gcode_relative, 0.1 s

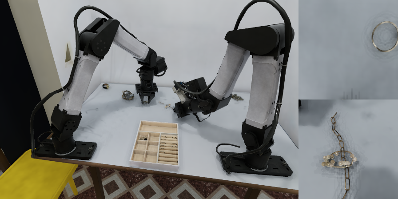R 287 -76 14, 65 49 -58, 60 -80 -1, 3. L 347 74 16, 18 8 -98, 31 -95 -2, 28. Camera -425 -21 467, 87 9 -49, 10 -100 0

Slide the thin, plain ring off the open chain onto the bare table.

T1 G91 G1 X0.0 Y0.0 Z0.0 A0.0 B0.0 C0.0 S0.0
T2 G91 G1 X-1.2 Y1.2 Z-1.4 A0.2 B0.2 C0.0 S26.0
